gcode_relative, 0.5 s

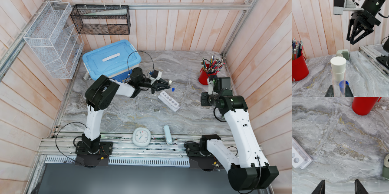R 226 -296 187, 58 0 -81, -1 -100 0, 39. L 305 -104 181, -19 -98 4, -98 19 -8, 14. Camera -193 0 880, 52 3 -86, 2 -100 -1

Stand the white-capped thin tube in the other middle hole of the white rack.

T1 G91 G1 X0.0 Y0.0 Z0.0 A0.0 B0.0 C0.0 S39.0
T2 G91 G1 X0.1 Y-2.5 Z-24.1 A1.8 B2.5 C-0.1 S7.2
